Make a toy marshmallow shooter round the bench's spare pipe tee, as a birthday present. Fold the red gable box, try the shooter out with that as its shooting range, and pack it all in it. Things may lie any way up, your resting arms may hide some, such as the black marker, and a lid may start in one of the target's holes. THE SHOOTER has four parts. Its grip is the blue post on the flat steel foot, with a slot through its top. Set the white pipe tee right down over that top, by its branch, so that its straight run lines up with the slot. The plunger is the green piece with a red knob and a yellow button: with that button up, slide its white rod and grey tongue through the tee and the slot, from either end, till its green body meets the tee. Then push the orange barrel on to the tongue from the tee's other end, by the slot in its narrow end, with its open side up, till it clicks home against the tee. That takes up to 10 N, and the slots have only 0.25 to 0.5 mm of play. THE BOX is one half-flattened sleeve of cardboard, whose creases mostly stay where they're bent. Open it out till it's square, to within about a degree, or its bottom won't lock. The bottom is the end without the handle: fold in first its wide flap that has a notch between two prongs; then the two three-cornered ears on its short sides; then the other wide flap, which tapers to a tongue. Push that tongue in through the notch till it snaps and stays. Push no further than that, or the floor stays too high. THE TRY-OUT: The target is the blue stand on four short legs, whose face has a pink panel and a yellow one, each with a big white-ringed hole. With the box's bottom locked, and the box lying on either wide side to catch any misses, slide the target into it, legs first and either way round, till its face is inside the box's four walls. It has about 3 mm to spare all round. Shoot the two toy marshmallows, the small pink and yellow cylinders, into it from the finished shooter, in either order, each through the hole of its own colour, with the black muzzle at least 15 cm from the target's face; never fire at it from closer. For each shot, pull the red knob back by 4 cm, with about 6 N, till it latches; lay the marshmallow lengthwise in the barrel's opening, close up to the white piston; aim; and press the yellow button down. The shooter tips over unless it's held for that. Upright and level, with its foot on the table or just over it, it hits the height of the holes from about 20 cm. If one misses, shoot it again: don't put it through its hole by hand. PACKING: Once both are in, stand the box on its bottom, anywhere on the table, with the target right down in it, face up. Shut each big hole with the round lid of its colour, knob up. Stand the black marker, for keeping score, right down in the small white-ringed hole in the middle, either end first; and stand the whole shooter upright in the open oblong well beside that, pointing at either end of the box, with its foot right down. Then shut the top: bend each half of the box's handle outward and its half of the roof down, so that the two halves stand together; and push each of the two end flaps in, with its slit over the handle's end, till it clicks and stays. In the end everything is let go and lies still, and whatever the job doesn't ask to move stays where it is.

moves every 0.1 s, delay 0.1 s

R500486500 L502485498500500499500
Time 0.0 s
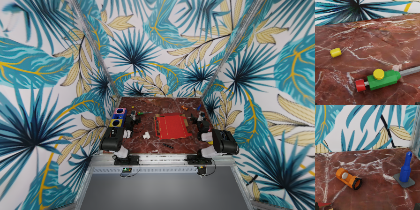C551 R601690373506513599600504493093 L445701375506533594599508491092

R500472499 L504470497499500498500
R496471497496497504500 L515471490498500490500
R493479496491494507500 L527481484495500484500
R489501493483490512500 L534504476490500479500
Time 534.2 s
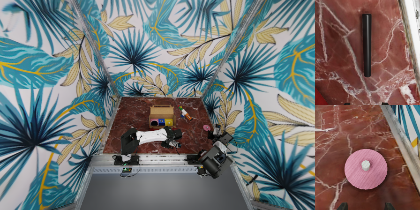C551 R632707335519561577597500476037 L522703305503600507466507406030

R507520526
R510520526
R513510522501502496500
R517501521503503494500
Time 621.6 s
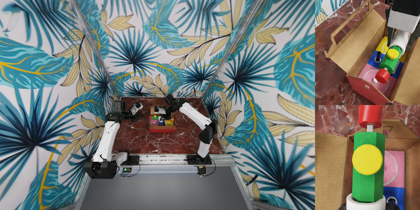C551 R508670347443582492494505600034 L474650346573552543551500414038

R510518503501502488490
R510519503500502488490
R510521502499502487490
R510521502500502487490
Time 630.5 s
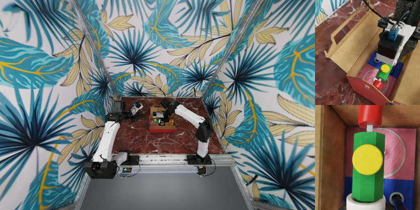C551 R509685348458590493496506600034 L474650346573552543551500414038

R501496500
R501496499
R501496499
R501496500
R501496499
R501496499
R501496499
R501500500
R501505500
R501509500
R500509500
R500508501
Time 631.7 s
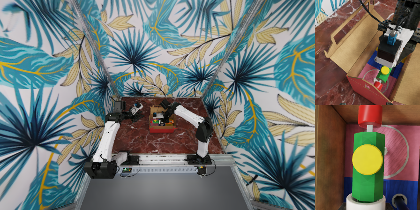C551 R510688347458591492496507600034 L474650346573552543551500414038

R499507501
R499506501
R499504502
R499503502
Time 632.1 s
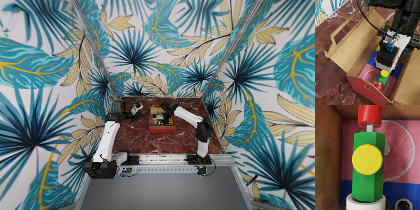C551 R510693347458591492496507600034 L474650346573552543551500414038

R499503502
R499504502
R500504501
R500501502
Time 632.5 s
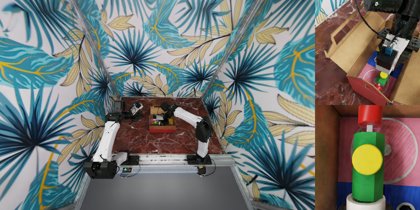C551 R510695347458590493496506600034 L474650346573552543551500414038

hold
hold
hold
hold
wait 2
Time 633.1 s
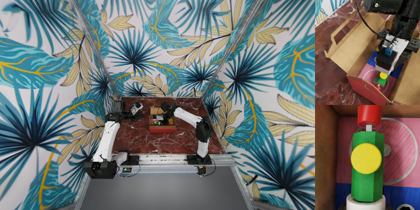C551 R509696347458590493496506600034 L474650346573552543551500414038

hold
hold
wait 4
R500499499500500500514
R500499499500500500511
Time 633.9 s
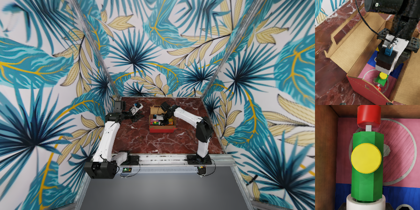C551 R509695348457590494496505600034 L474650346573552543551500414038

R500499499500500500509
R501501498
R502503497
R502504497
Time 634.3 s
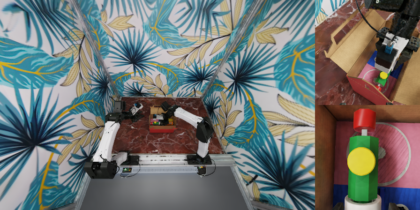C551 R509694348456590495497503600044 L474650346573552543551500414038

R503493496
R503482496
R504471497
R503463499
R505463499
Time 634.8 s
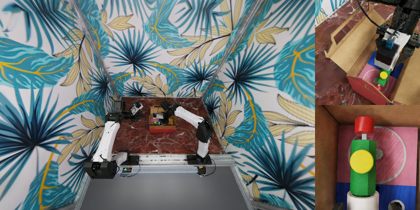C551 R508689349455589496497503600044 L474650346573552543551500414038

R508466497497500497500
R509469496496500501500
R509473495495500505500
R514475502493499509500 L509498493499506502500
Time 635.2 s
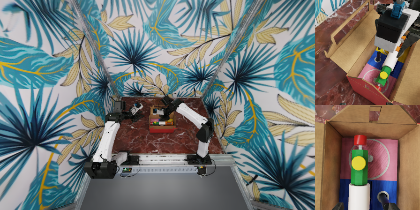C551 R509676351452588498497500600044 L474650346573552543551500414038

R517469510494498514500 L517496486499512503500
R514470511495498514500 L518495485499513503500
R516473512496497514500 L518496482499514504500
R517475511497495514500 L518497480499514503500
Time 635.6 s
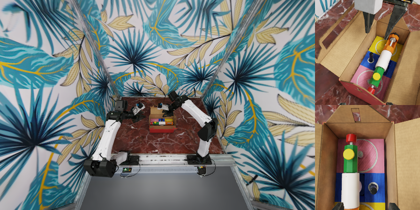C551 R515668357441581498500503600044 L478649344575554537544500410038

R519473514497495515500 L520496478499515503500
R512482509497495511500 L514497484499511502500
R513487510496496511500 L513497483499512502500
R515493510495496511500 L513498481499513503500
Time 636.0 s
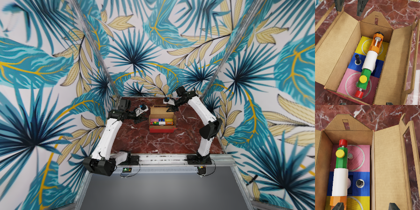C551 R522658364430572500499499600044 L483648339578557527532501405038

R520491516495496513500 L517497477499515503500
R525493523497498514500 L517501475499516503500
R523497523497498514500 L515504475498516502500
R518502518496497513500 L513507478498515502500
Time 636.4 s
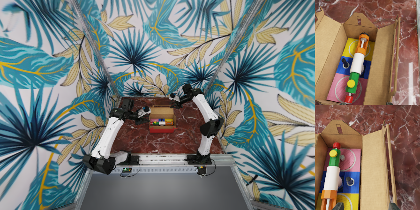C551 R531653371422562502500496600044 L488648333579559516519501402038

R511504514496496511500 L510506482498512501500
R504510510495496509500 L508508485499509500500
R500514507494497506500 L506510487500507500500
R499518506494498505500 L505514489499506500500
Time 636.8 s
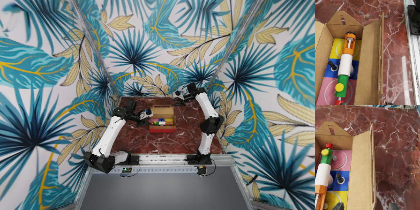C551 R537652376416554503500494600044 L490650329579561507509500400038

R499520507493498504500 L504512490500505499500
R499522507493499503500 L503508492501504499500
R499522507493499502500 L503506492502504499500
R499522507493499502500 L503506492502504498500
